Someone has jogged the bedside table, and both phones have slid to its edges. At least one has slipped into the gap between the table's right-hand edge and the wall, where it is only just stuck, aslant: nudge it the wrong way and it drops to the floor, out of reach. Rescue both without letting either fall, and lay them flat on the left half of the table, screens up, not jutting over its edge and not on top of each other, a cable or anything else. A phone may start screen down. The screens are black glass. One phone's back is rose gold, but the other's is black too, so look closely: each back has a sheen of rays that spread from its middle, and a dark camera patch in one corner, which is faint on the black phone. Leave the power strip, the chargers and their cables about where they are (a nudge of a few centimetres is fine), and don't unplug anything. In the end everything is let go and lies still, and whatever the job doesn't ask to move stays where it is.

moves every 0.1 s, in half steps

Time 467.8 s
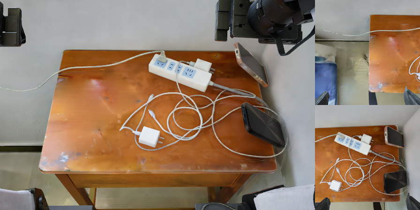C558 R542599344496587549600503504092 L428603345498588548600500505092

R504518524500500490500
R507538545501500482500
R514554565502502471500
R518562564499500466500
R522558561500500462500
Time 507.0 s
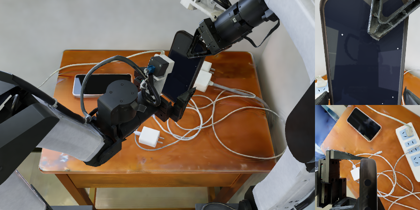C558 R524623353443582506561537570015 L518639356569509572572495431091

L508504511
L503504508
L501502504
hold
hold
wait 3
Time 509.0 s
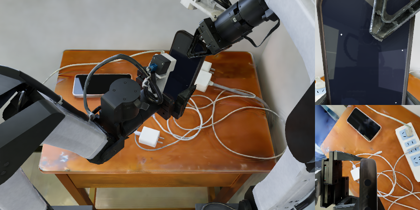C558 R524622353443582507561537570019 L519640357568510572573494432085

R498500500500498502528
R500502498500500500519
R500508498 L500494500
R502510498 L500492500
R502510500 L498494500
R516490496 L494500501
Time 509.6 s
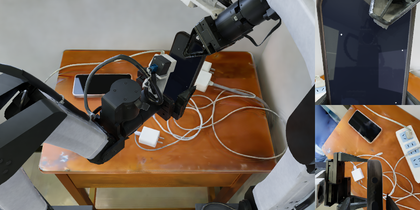C558 R524621353442581507561537570042 L519641357568511572573494432085

R529472493 L490506502
R541454492503502491540 L485516506500500502490
R543448493508504485540 L479530509495500509490
R539464488512510472529 L463542526489496524490
R538474486514516461511 L455544537483492535490
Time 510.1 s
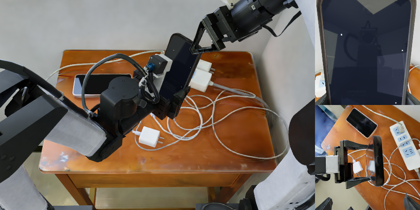C558 R530613350446584510564533569087 L516645360566516573575494434085

R531486489511514468505 L446518543488492538490
R519494495505510479500 L449470548499496533490
R510504500500506486500 L444452541501498530490
R502506502497504490500 L436458532495500533490
R500506502497502494500 L429468515491502534490
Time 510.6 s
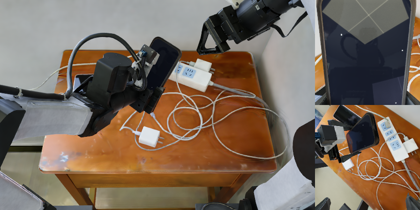C558 R534610349457589518572521567091 L498655365548553570580506441085

R498504500 L429470509491504532490
R498506500 L455464507501506518490
R498506500 L458468500498508516490
R500504502 L448480490491508520490
R500504502 L450482489491506518490
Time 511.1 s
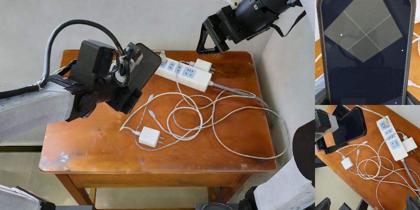C558 R534610349459589518572520566091 L485657362536570562579511440085

R498504502 L452480487492506515490
R498504502 L448484480488508514490
L450486479490508514490
L452490475488508512490
L452494467485510510490
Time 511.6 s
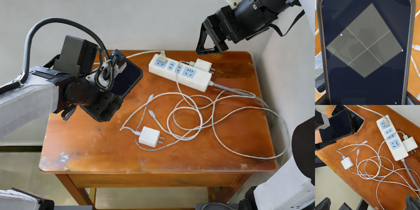C558 R534611349459590517572521566091 L470661354525584548578512439085

L452496467483508511490
L456498462483510509490
L457498456481510507490
L461498455483510505490
L467500455482510503490
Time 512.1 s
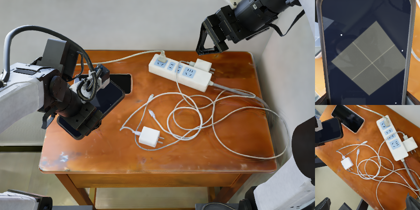C558 R534611349459590517572521566091 L458665342517594530577506437085

L473504458484510500490
L478506459484508498490
L482508464488508498490
L492516475491508495490
L501522482495508495490
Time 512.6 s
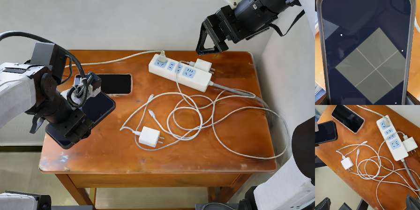C558 R534611349459590517572521566091 L453666337515596522577503436085

L505528479495506495490
L505532477493506495490
L505534477491506495490
L505534479491504495490
L503536477491504495490
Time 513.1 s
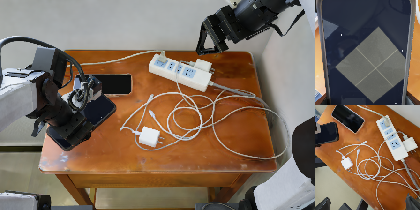C558 R534611349459590517572521566091 L453670336515596523576503435085

L502534475491504495490
L503528477491504495490
L505522479491504495490
L505518479493504495490
L505516481493504495490
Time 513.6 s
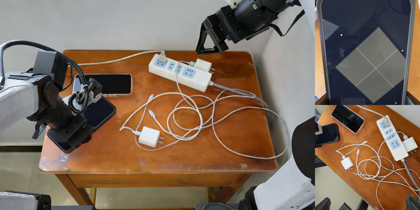C558 R534611349459590517572521566091 L453671336515596522576503435085

L505516479493504495490
L505516481493504495490
L504514483493504495490
L503508491495502497490
L503504495
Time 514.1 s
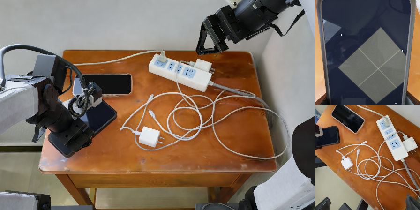C558 R534611349459590517572521566091 L453673334517597519575500434085

L501502496
hold
hold
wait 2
L500506498500500500506
L500512498
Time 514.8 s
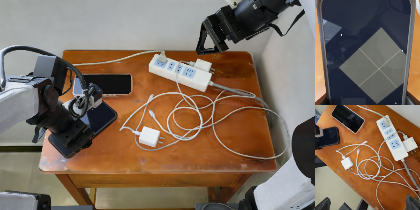C558 R534611349459590517572521566091 L453674333517597518575499434085

L500512498
L502512500
L502514502
L502510502
L502512500
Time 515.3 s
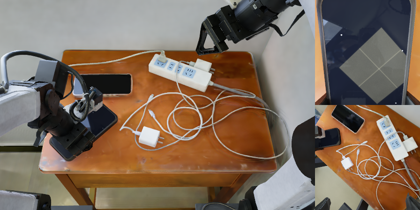C558 R534611349459590517572521566091 L453677333517597518575499434085

L502512502
L502514502
L502514500
L502514502
L502518500
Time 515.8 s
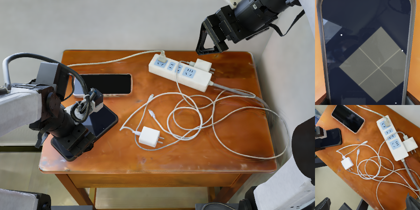C558 R534611349459590517572521566091 L454678334518596520575499434085

L500500500500500500500
L500500500500500500500
hold
hold
L500500500500500500514
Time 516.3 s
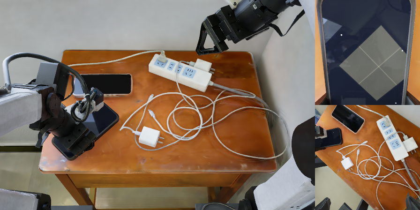C558 R534611349459590517572521566091 L454678334519596521575499434086

L500500500500500500507
L498500498500500500505
L498500498
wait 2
L498488500506500501500
L498476500514498500500
